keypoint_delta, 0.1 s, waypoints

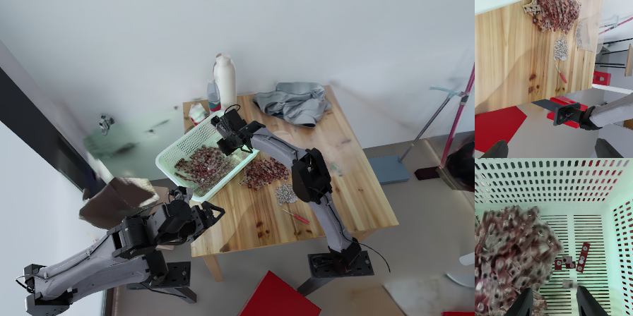R -68 881 643, -40 82 41, 70 -1 71, 42. L -87 761 287, 65 62 43, 61 -77 19, 79. Camera 976, -2 84 55, 100 2 0

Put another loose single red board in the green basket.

R517445470489503482513503510 L500501500502496501497503499
